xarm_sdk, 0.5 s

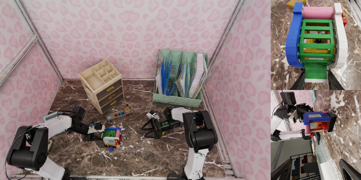R 242 -99 118, -24 95 -22, 0 -23 -97, 95. L 236 152 79, -6 -76 -65, -100 8 0, 42. Camera -103 -57 912, 63 2 -77, 1 -100 -1
right.set_servo_cartesian([242.0, -98.6, 117.9, -102.6, 3.4, 13.6])
right.set_gripper_position(842)
left.set_servo_cartesian([236.0, 151.8, 79.0, 179.6, -49.8, -94.0])
left.set_gripper_position(371)

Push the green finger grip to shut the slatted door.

right.set_servo_cartesian([241.8, -98.7, 118.0, -102.6, 3.4, 13.6])
right.set_gripper_position(848)
left.set_servo_cartesian([237.0, 151.8, 77.6, 179.7, -49.8, -94.0])
left.set_gripper_position(321)
